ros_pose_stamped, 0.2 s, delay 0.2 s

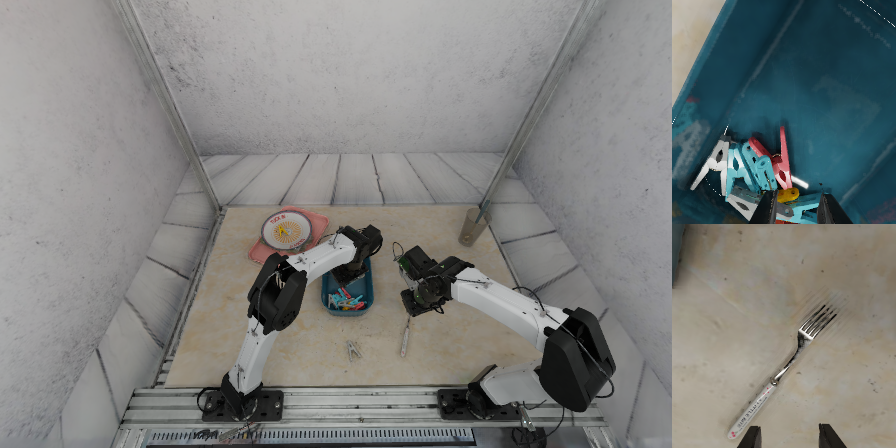R 228 -162 112, 18 4 -98, 30 -95 1, 32. L 336 30 79, 17 9 -98, 54 -84 2, 21. Camera -139 59 879, 67 0 -74, 0 -100 -1
right_pose: {position: {x: 0.2276, y: -0.1625, z: 0.1119}, orientation: {x: -0.984, y: -0.153, z: -0.094, w: 0.007}}
right_gripper: {position: 0.0323}
left_pose: {position: {x: 0.3361, y: 0.0300, z: 0.0788}, orientation: {x: -0.955, y: -0.281, z: -0.092, w: 0.018}}
left_gripper: {position: 0.0214}

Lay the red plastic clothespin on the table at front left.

right_pose: {position: {x: 0.2367, y: -0.1862, z: 0.1197}, orientation: {x: -0.980, y: -0.172, z: -0.096, w: 0.024}}
right_gripper: {position: 0.0326}
left_pose: {position: {x: 0.3358, y: 0.0391, z: 0.0560}, orientation: {x: -0.952, y: -0.288, z: -0.096, w: 0.030}}
left_gripper: {position: 0.0204}
